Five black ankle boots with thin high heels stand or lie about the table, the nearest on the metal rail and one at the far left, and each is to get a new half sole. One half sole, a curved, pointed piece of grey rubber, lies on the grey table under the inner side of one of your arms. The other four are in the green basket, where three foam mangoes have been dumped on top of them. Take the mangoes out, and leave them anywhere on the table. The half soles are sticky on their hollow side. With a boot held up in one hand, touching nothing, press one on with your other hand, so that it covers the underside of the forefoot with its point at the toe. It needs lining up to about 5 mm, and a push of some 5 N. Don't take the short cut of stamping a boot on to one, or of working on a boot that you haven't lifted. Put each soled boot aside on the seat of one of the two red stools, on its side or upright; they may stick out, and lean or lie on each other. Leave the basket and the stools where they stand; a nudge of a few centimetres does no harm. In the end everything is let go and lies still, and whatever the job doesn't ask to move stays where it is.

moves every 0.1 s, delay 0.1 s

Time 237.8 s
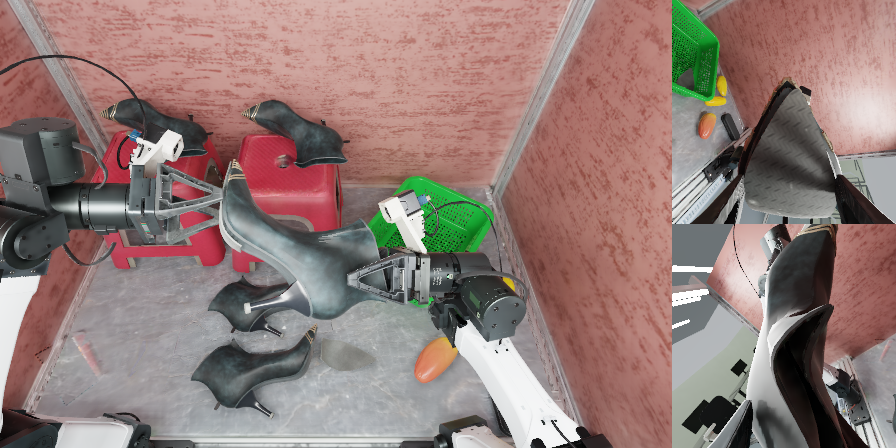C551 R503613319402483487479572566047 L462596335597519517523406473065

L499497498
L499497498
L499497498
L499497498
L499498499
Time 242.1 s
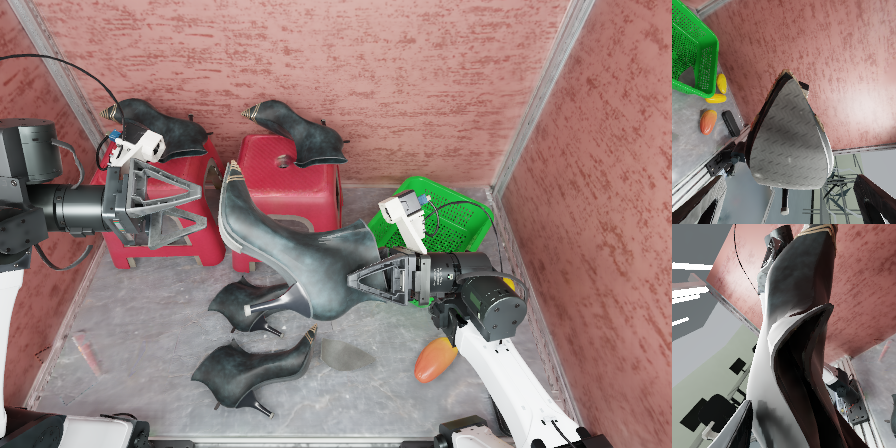C551 R503613319402483487479571567047 L456595332597518516522407472094

R499489510506504506490 L474506517513496508500
R497479519511509513490 L473515542525490516500
R493465533518515519490 L472537560523487524495
R491453542523519523490 L470554568518484530495
R489449548525523523490 L466568567511485534495
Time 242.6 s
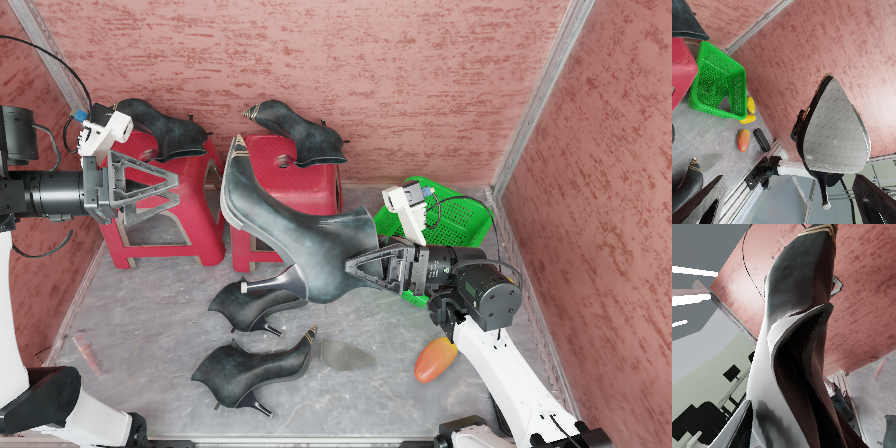C551 R501609325404475492477564574047 L445598344592527530538418457091

R489451551525527522490 L462576566507485537500
R488457552525530519490 L457581559505488540500
R488460552525533516490 L453584552503490542500
R488464552524535512490 L449586542500493544495
R488467551523537508490 L445587535498496546495
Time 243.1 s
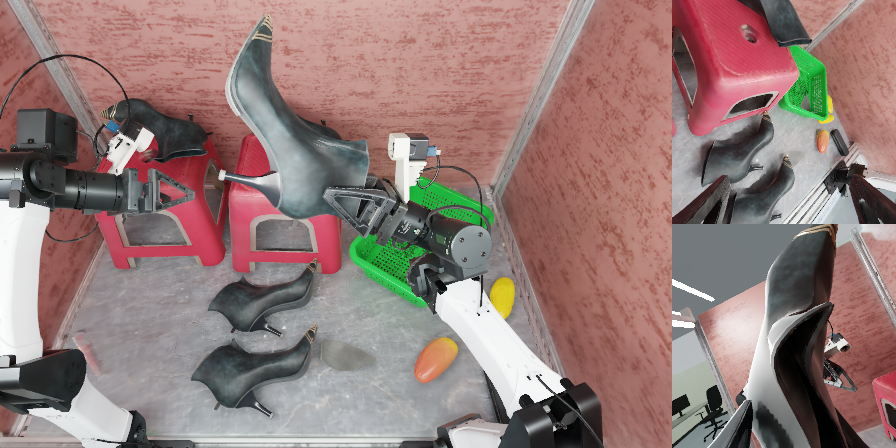C551 R496593345413453512492538592047 L433627365568560542574444461087

R487472549523538503490 L441587525494500547500
R487475547523539500490 L437587516491503548500
R486480545522539496490 L435583504487508548500
R485483543521539492490 L434579494484511547500
R484486539520538488490 L443566487483512539500
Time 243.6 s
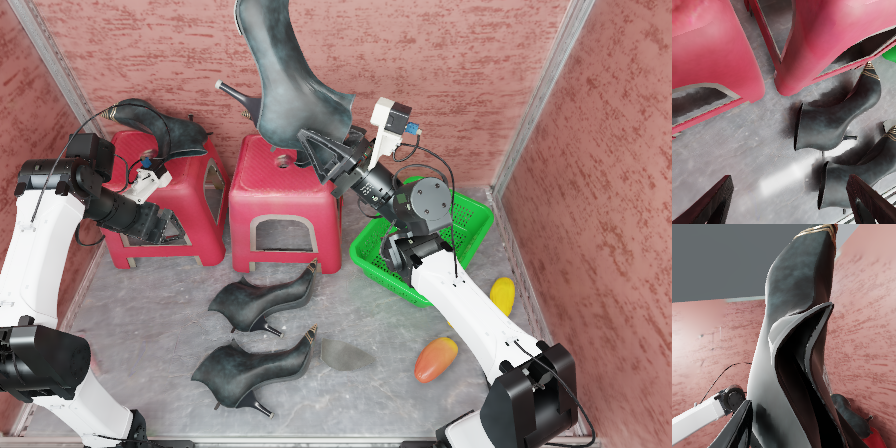C551 R490587368427446541536521591047 L413660372528591531591485461083

R484488535519538485490 L452555483482511532500
R483490530519536482490 L467538486486508522500
R483491527518535479490 L478526489490505514500
R483493523517533476490 L486516492493502509500
R484493519516531475490 L491511494495500506500
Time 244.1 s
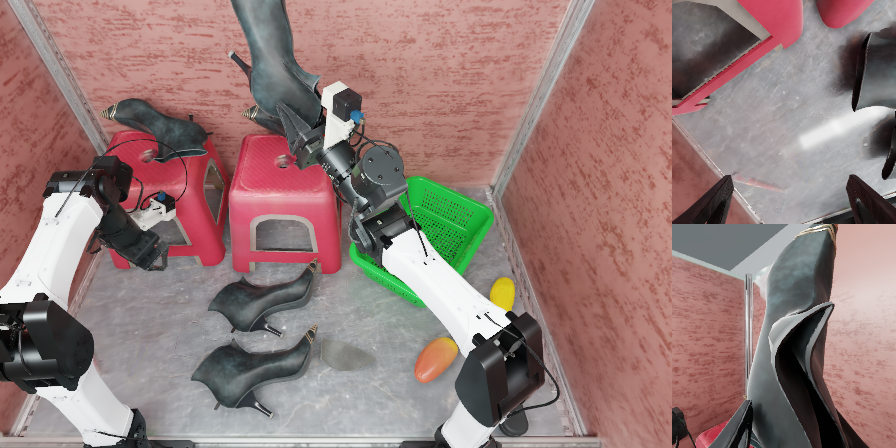C551 R482590388444457571580495560047 L401676367502599514587505451083

R484494515515529473490 L493509495496500504500
R483494512515527472490 L495508495496499503500
R483494509514524471490 L495508494496499503500
R483494507513523470490 L496508494496499503500
R483494505511521469490 L497507495496499502500
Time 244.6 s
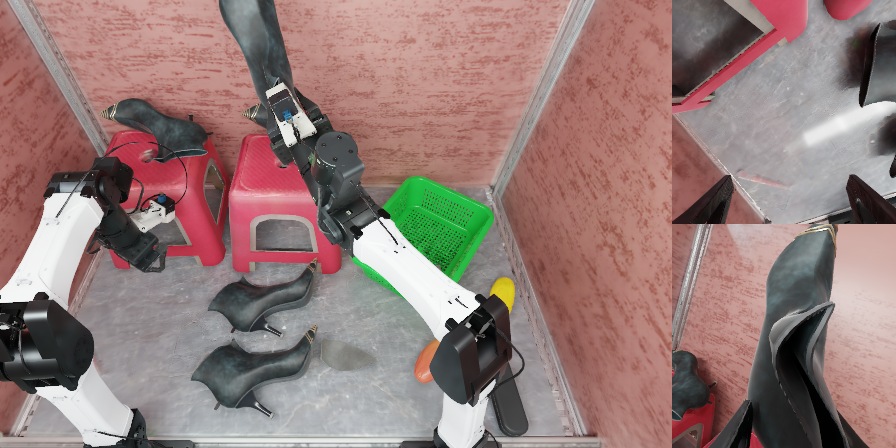C551 R477597398459472587588461528047 L400677367500599513586507450083

R484494503511519469490 L498505497
R484495500510517469490 L499502498
R484496498509516468490
R483496497508514468490
R483495496507513468490
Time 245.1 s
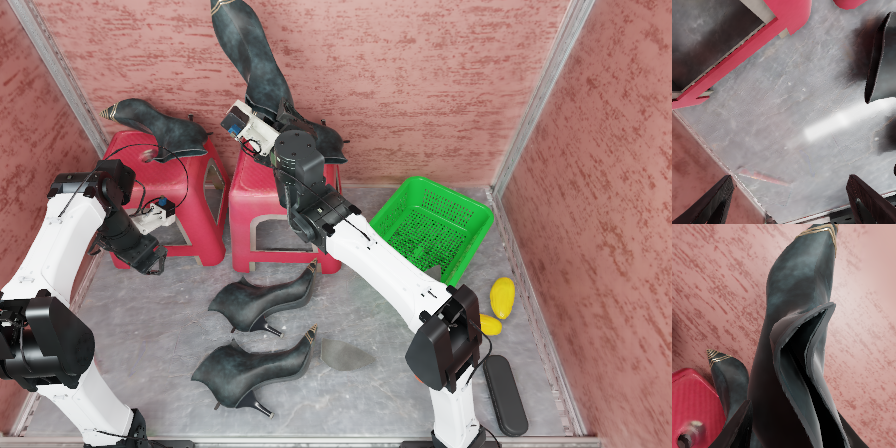C551 R473607402478487597565424505047 L399678367498599511586507450083

R484495494506511469490
R484496493505511469490
R484497492504510469490
R484499492503509469490
R484502491502508469490
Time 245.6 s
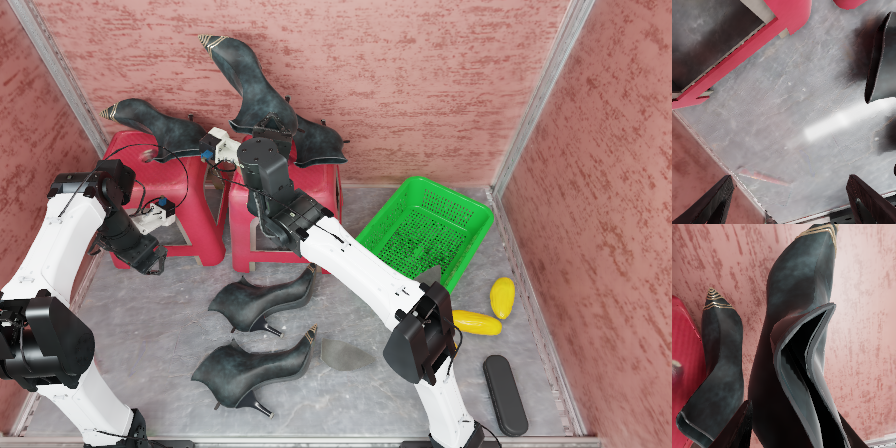C551 R469617402498499600516401499047 L399678367498599511586507450083

R485504491501507470490
R483506492502506474490
R481508492502504478490
R480511494503499488490
R480512497504495497490
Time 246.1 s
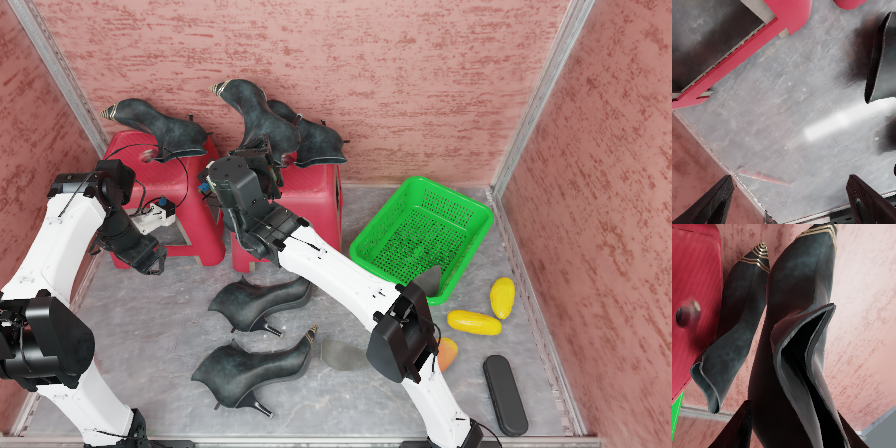C551 R467626400512504599476403507046 L399678367498599511586507450083

R482509499505493503490
R484503499505492506490
R485490498507491509490
R485482498508491511490
R485478498508491512490
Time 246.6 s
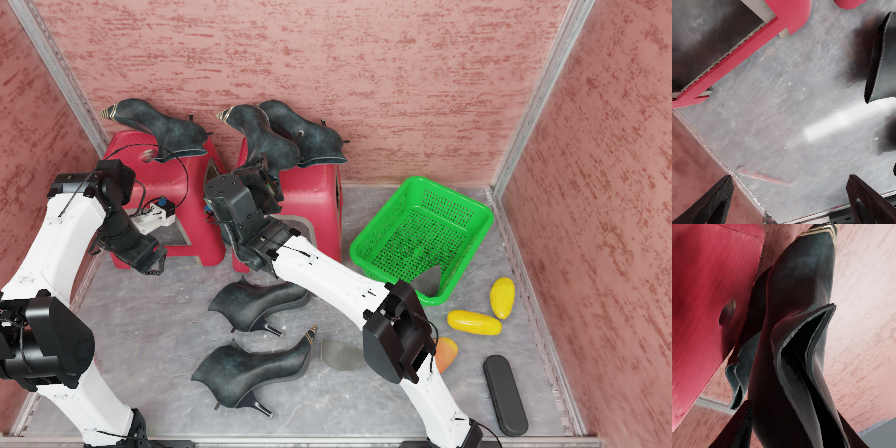C551 R466637400515507599465407512046 L399678367498599511587507450083

R485476497508491513490
R485477497508491512490
R486477497508491512490
R486478497507491512490
R488481498506492510490
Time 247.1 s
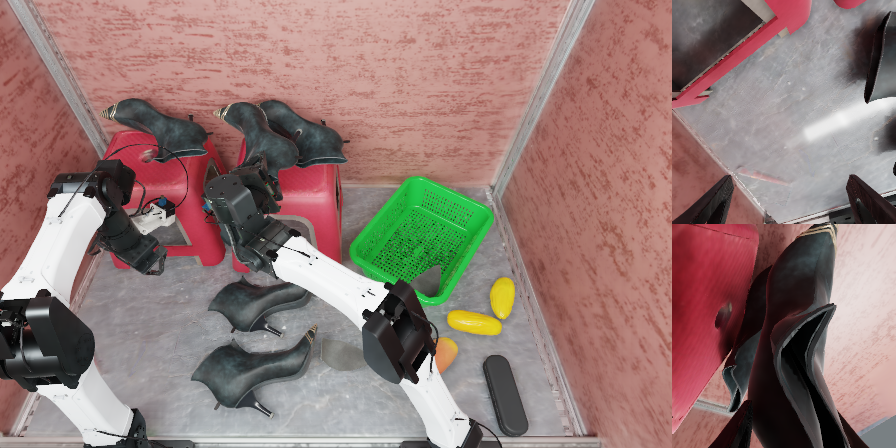C551 R465635400513505599468406509046 L399678367498599511587507450083

R491483498505494508490
R496486498504496507490
R500488499503498505490
R502491499502500503490
R503493499
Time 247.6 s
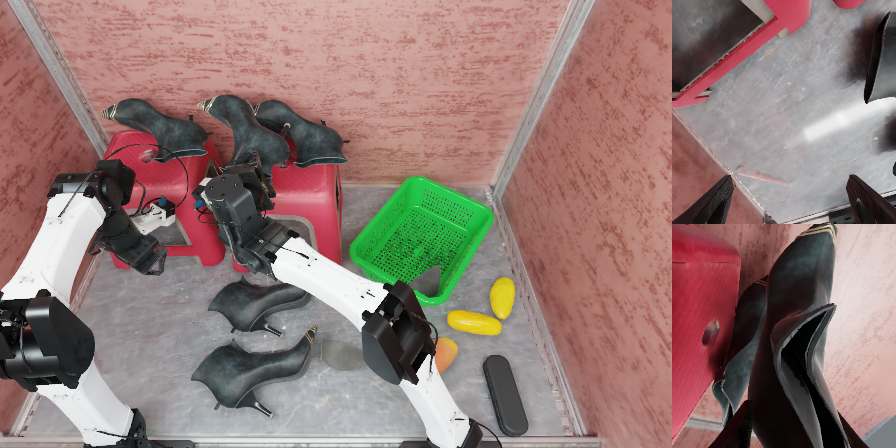C551 R461633399506502600474404503046 L399678367498599511587507450083

R504495499
R504495499
R503496499
R503497500
R502499500
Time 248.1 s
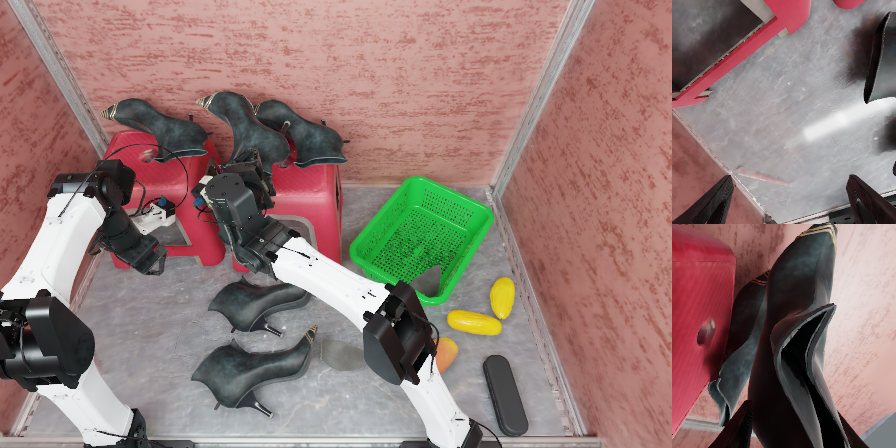C551 R462631399506501600475403503046 L399678367498599511587507450083

hold
hold
hold
hold
hold
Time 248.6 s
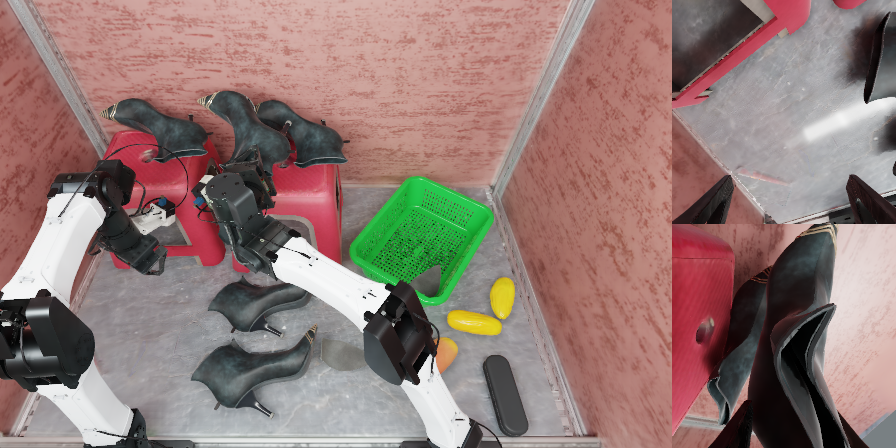C551 R462631399507501600475403503046 L399678367498599511587507450083

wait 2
R500502500501500501490
R501504500502500502490
R501512500502500503490
R502521500
R501527500
R500529500
R500528500
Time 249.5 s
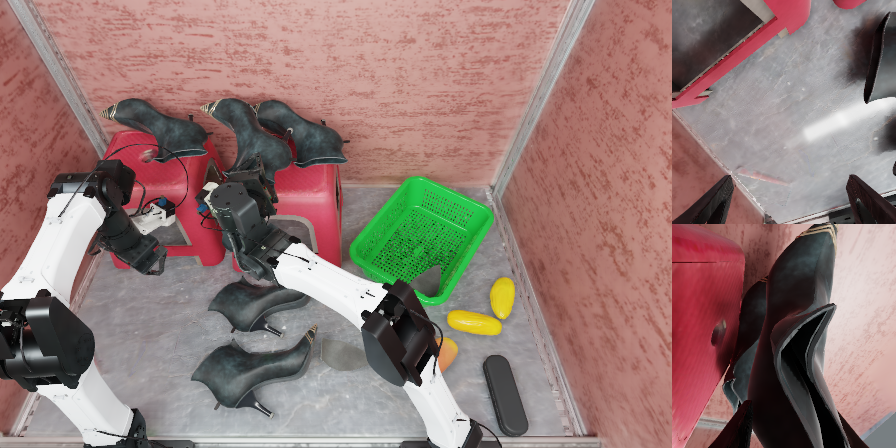C551 R463639399507501600475403503046 L399678367498599511587507450083

R501527500501500502490
R501524500
R501523500501500501490
R500519500
R500520500499500499490
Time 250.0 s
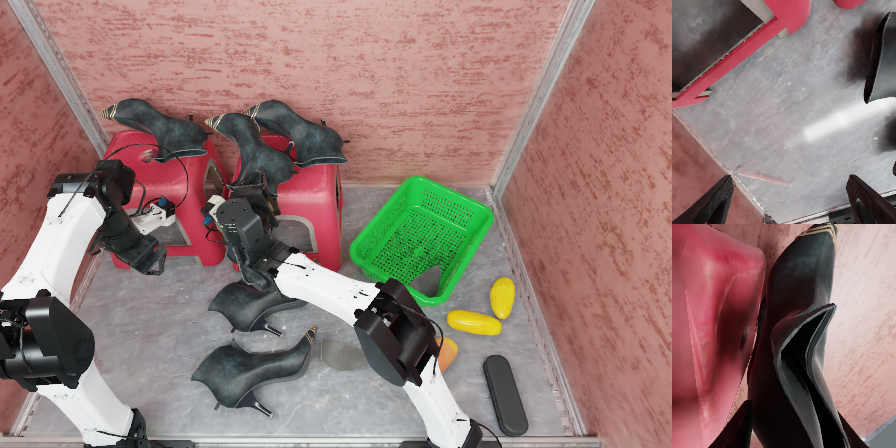C551 R463645399507499600477403501046 L399678367498599511587507450083

R500520500498500498514
R500519500497500497508
R500519501497500497507
R499521501496499495500
R499523501496499494500
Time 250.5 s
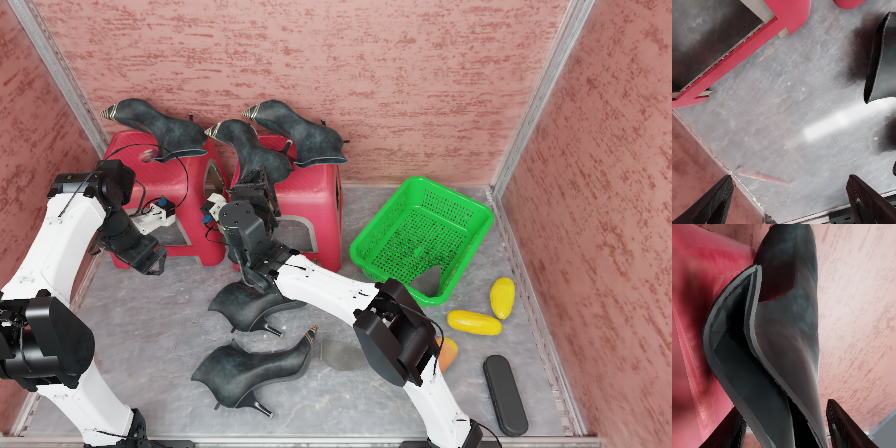C551 R463644399508498600480402499054 L399678367498599511587507450083

R498524501496499494500
R498522501496499494500
R498523502493500496505
R499526501489500497505
R501525501485501499519
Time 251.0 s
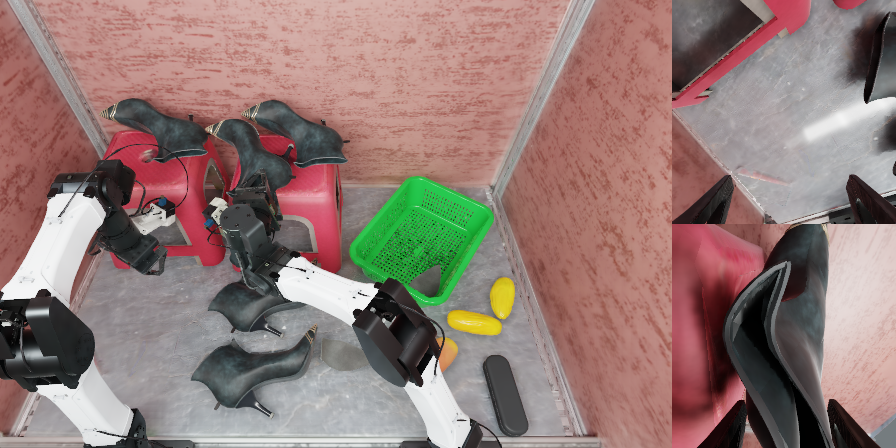C551 R464649398508501600479402503059 L399678367498599511587507450083

R501519500483501501516
R503513499483501503522
R504515499482501504514
R505517498481502503508
R504517498481502503500
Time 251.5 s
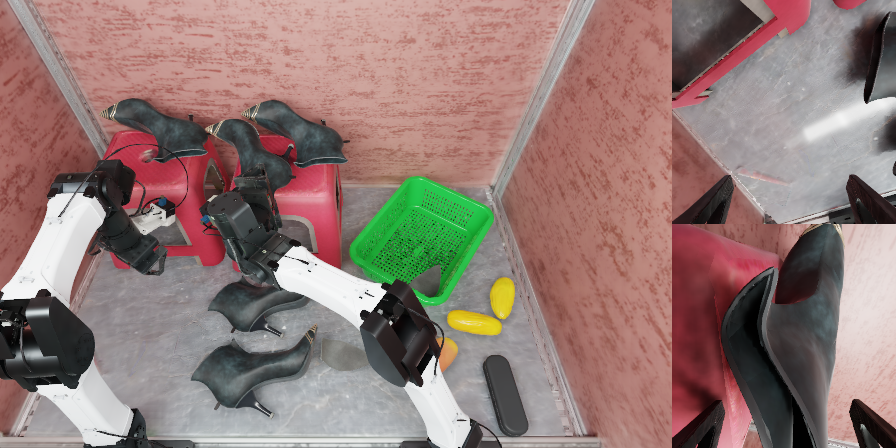C551 R464647397507517598489402517088 L399678367498599511587507450083

R504522499480502502500
R504534500478502500500
R503539502479502499500
R503536502480502500500
R501525496487503500500
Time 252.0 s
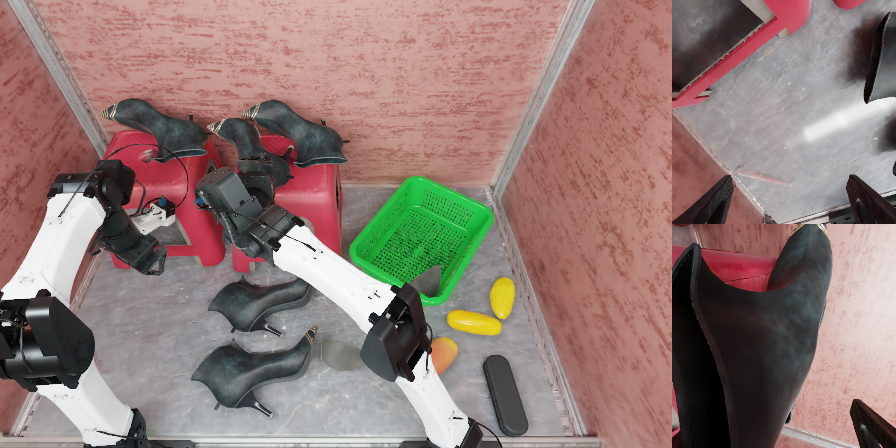C551 R464642397505530595501405530088 L399678367498599511587507450083

R500516491493503500500
R500518482495503497500
R499518476496502496500
R499514469497501496500
R502504467498501497500
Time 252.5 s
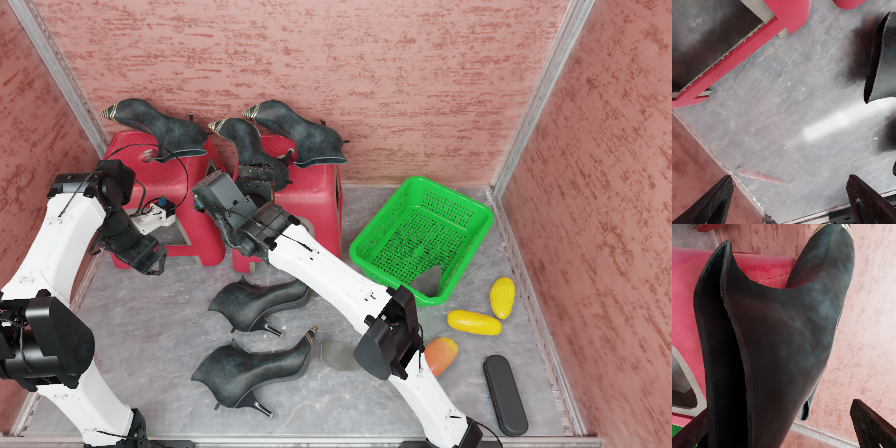C551 R463646392506537593504407537088 L399678367498599511587507450083

R503499472
R504501477499502497500
R504509484498502495500
R504514488497502493500
R504514493497502493500
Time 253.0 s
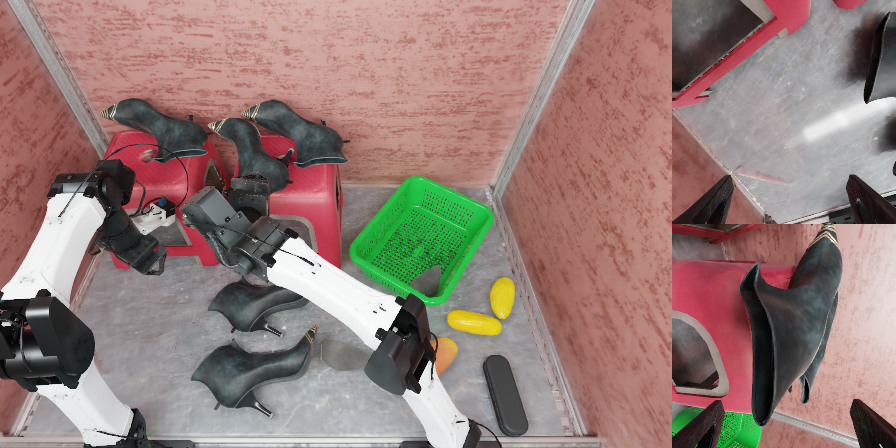C551 R462643383503536593506407536088 L399678367498599511587507450083

R504512495498502493500
R504511496498502493500
R504511496498501493500
R504512496498501493500
R504511496498501494500
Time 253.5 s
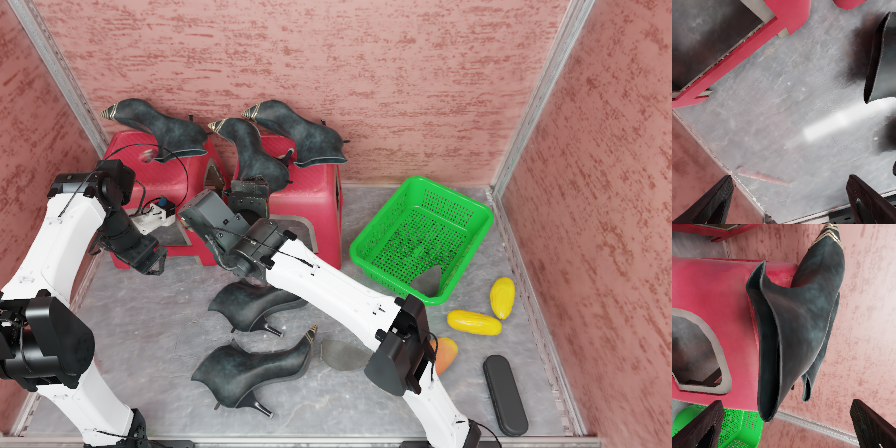C551 R462644382504537593505407536088 L399678367498599511587507450083

R503508497498501495500
R502504498499501496500
R502503500
hold
hold
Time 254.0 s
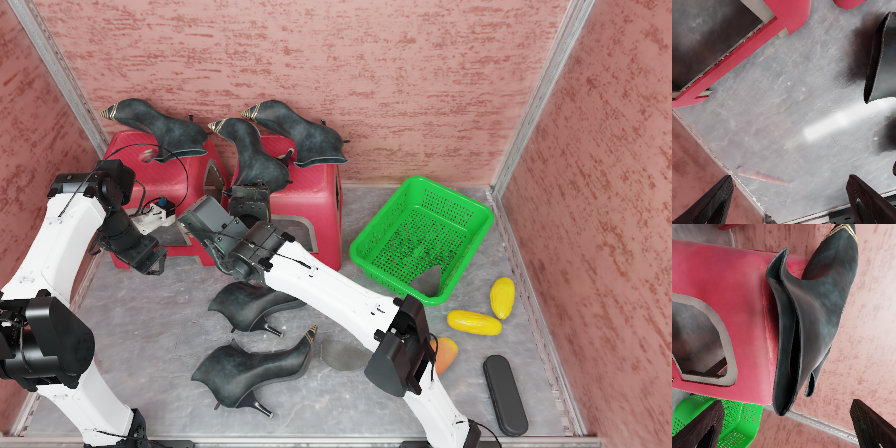C551 R464646381507538592501407538088 L399678367498599511587507450083

R498501501
R498500501
R498500501
R498501501
R498503501
R498505501
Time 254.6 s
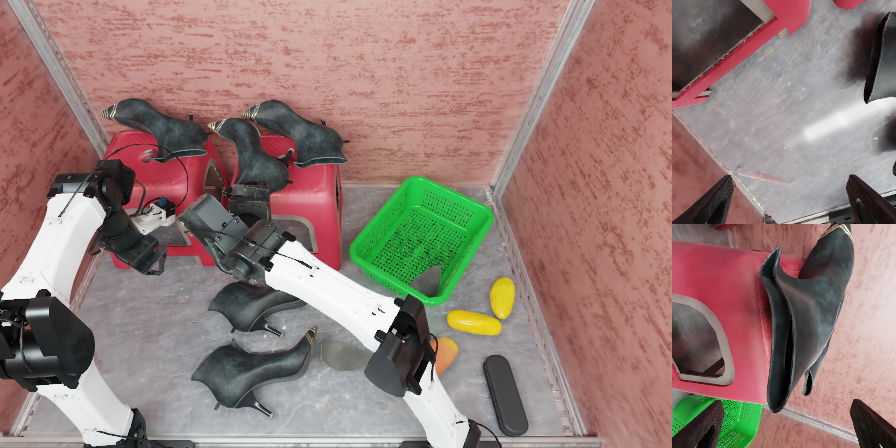C551 R464645381507537592501407537088 L399678367498599511587507450083

R498504501
R498504501
R498504501
R499504501
hold
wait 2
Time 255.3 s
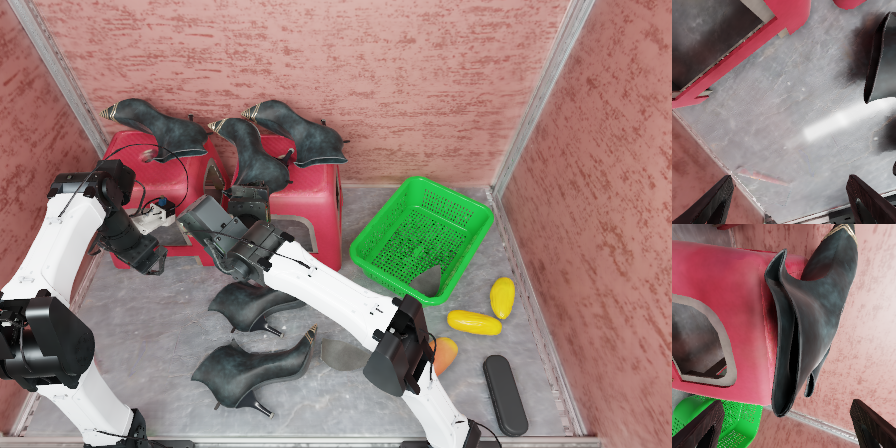C551 R463646381508538592501407538088 L399678367498599511587507450083

R503499490499501500500
R506497481499502499500
R499481468498499512500
R492464458498496526500
R493448475498493543500
R497435494498490556500
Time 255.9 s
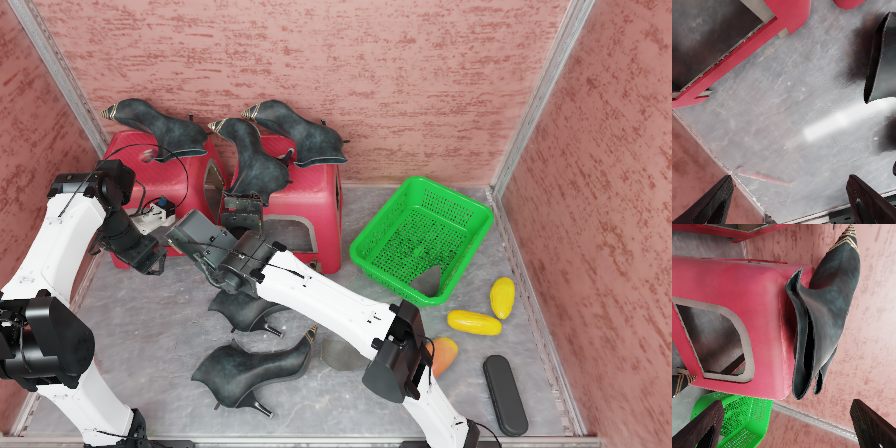C551 R459646373502541591507409541088 L399678367498599511587507450083

R507434521499488561500 L507500499500510501500
R511443541500487561500 L514500498499520502500
R517451551504483557500 L530499497498534504500
R518454550508480553500 L544497497497543505500
R529450539514476548500 L557496498498548505500
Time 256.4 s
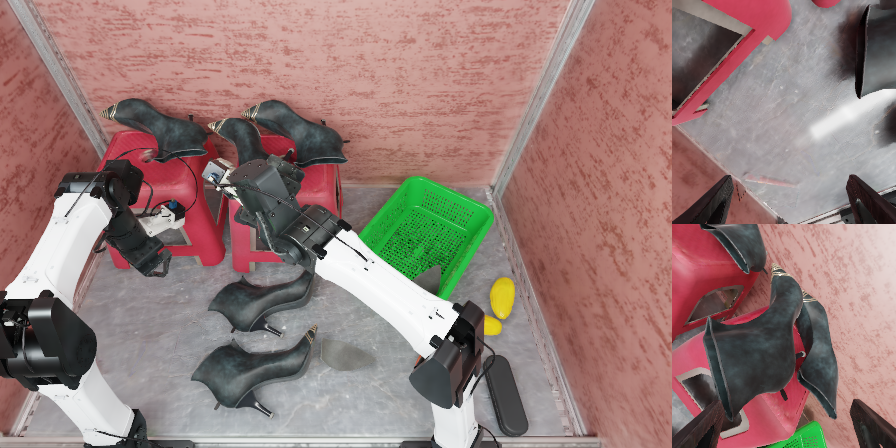C551 R468631385471534590557431544088 L404678366499599510576508435083

R537438529520475545500 L563495500499549505500
R549434511526473539500 L571499499499546505500
R555431498531473534500 L578504498498544505500
R560441478533472525500 L583508493498538505500
R561449465535472518500 L585510490498533504500
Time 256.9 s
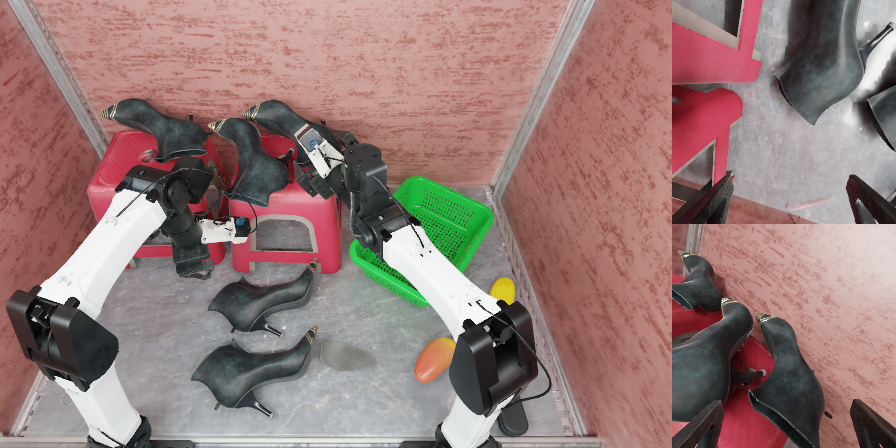C551 R495625402447499585576455547088 L438674365503599513519513403083

R560464447534472510500 L584513483498526503500
R559475434534472503500 L583515479498521503500
R553492424529475496500 L579521471497515503500
R548505419526477491500 L577525467497510503500
R536514425518482490500 L572534461496504504500
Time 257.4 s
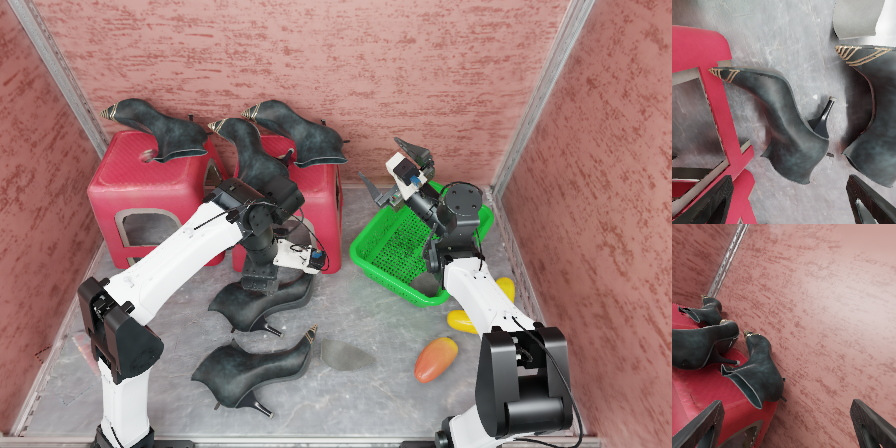C551 R523626390433475570570449550088 L471677356507599512487513402083

R528519435513486490500 L570540459495499504500
R516515452507491492500 L560554461495492505500
R510511466504495494500 L552565466495487505500
R503503477503496496500 L531568477496488506500
R501501484502497498500 L514568487496491508500
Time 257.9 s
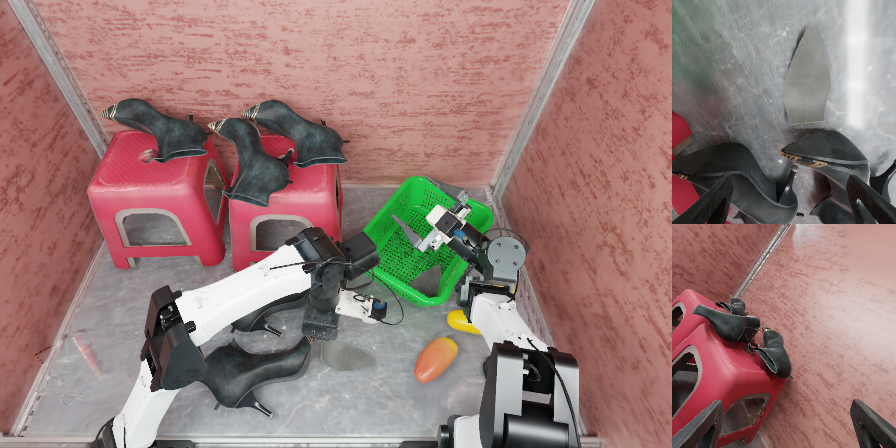C551 R535634374425474561561439550088 L497692338503600506484506401083

R500500489 L500554495497493508500
R500501491 L496540498498496506500
R501502493 L496526499499498504500
R501502493 L498518499499499503500
R501501494 L499513500
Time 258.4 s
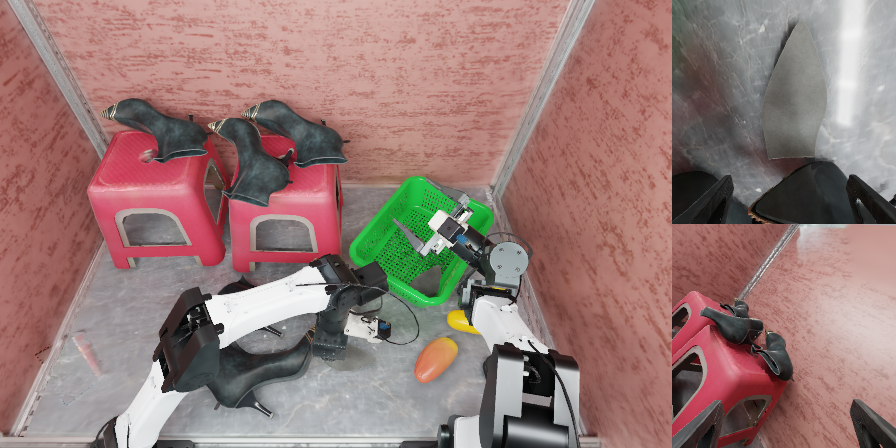C551 R535635372423474559560438551088 L498706335496600502489501401083

R500499495 L499512500500499503500
R500499497 L498512500500499503500
L498512499499499503500
L497512499499499503500
L497511499499500503500
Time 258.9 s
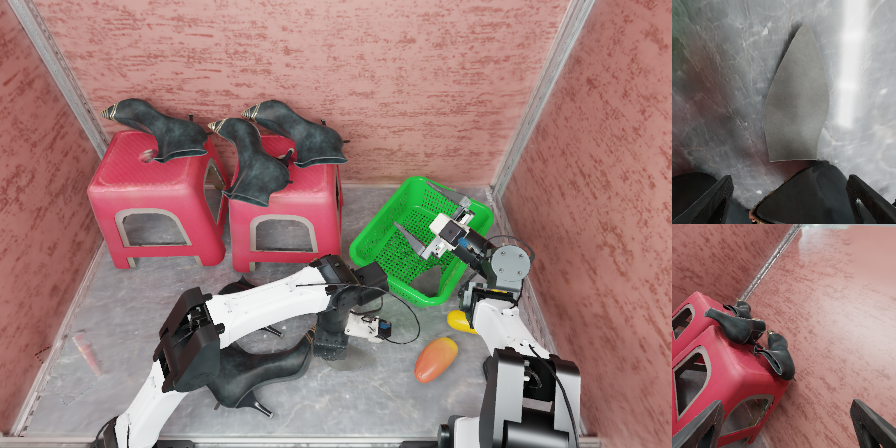C551 R535634371423475558559438551088 L498707335496600502490502400083

L498508499
L499503500
hold
hold
hold
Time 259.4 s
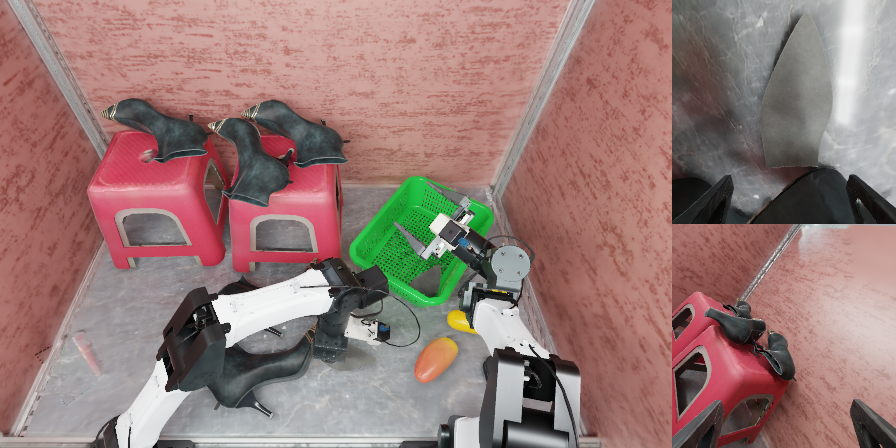C551 R535634371423475558559438551088 L498709335494600501490501400083

L502502501501499499500
L504506501502497499500
L504513501502496499500
L503518500502495499500
L503523499501496500500
L504524499
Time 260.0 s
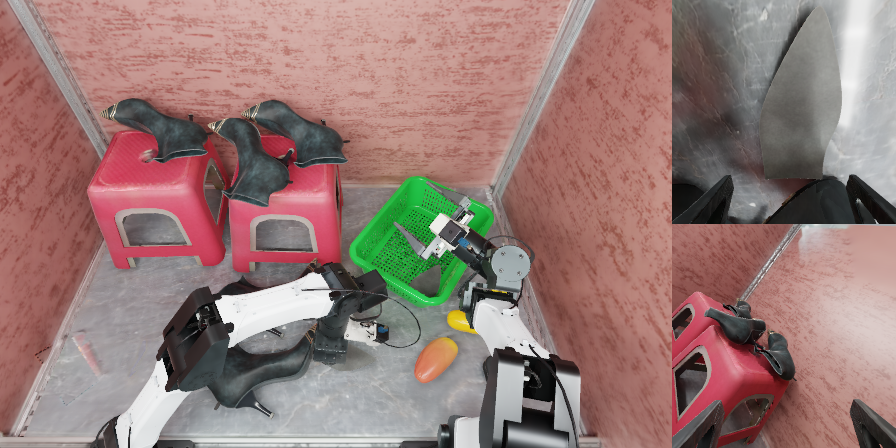C551 R535634371423475558559438551088 L497714335493600502494502400083

L504522499
L502520499500500500500
L501514499
L502509499
L501505499
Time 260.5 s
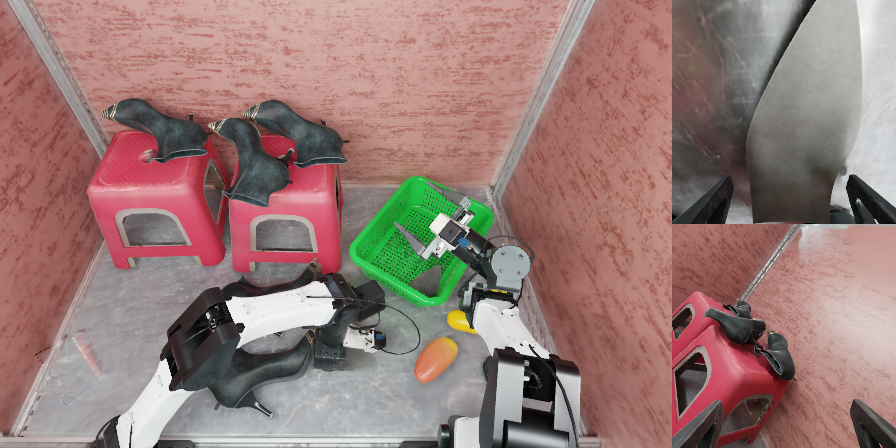C551 R535634371423475558559438551088 L497722334492600502496501400083

L502502499
L503500500500501500495
L502499499500501500495
L502499499500501500493
L501499499500501500493
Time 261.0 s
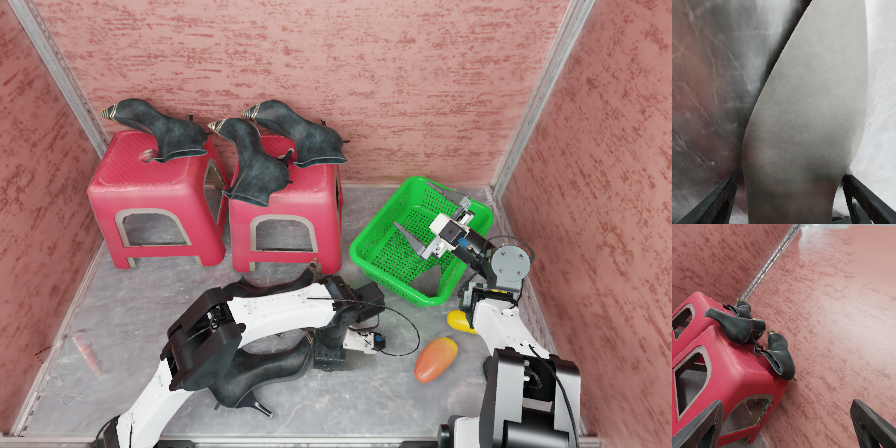C551 R535634371423475558559438551088 L497723334492600502496502400077

L501499500500500500493
L501499501500500500493
L501499501500500500493
L501499501500500500493
L500499500500500500493
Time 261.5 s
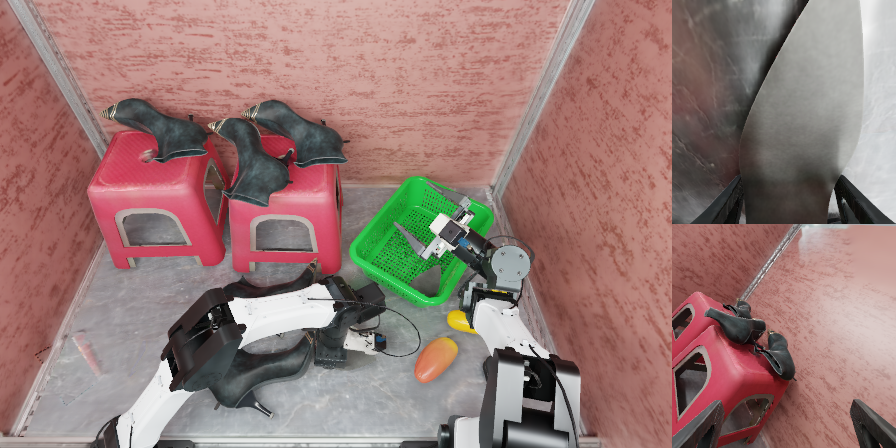C551 R535634371423475558559438551088 L497723334493600502495502400065

L499499500500500500493
L499499500500500500495
L499499500500500500495
L499499500500500500506
hold
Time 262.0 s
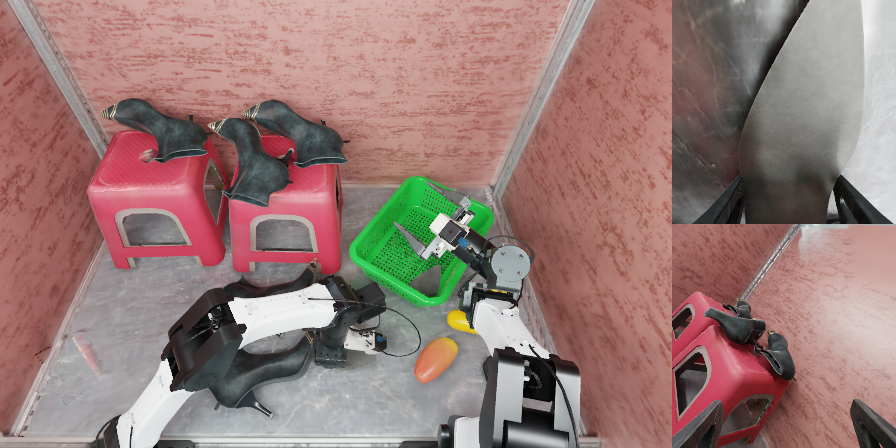C551 R535634371423475558559438551088 L497723334493600502495502400064

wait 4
L496491497498500503500
L493482494497500506500
L499466494496500506500
L506457494495501505500
L518447495489505490500
L526440494482509477500
